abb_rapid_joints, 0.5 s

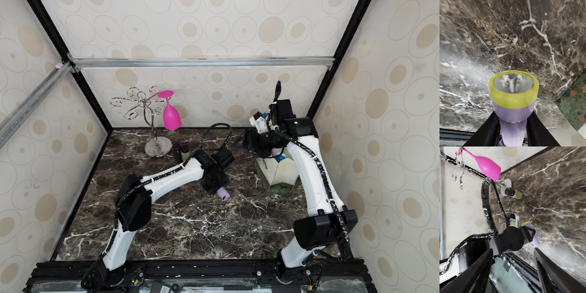R joints 9 93 108 -75 -38 20, 335 -147 324, 29 67 -68, 11 -73 -67, 65. L joints -52 125 109 -61 1 -90, 304 -65 92, 14 -18 -97, 62 -75 23, 36. Camera -120 -59 878, 64 -2 -77, -1 -100 1
T_ROB_R: MoveAbsJ [9.0,92.9,108.1,-75.5,-37.7,19.8], vmax, fine, tool0;
T_ROB_R: g_MoveTo 65.5;
T_ROB_L: MoveAbsJ [-51.9,124.7,109.1,-60.5,0.9,-90.0], vmax, fine, tool0;
T_ROB_L: g_MoveTo 35.6;

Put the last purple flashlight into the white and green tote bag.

T_ROB_R: g_MoveTo 65.1;
T_ROB_L: MoveAbsJ [-44.3,117.3,104.9,-49.2,19.2,-72.2], vmax, fine, tool0;
T_ROB_L: g_MoveTo 19.5;
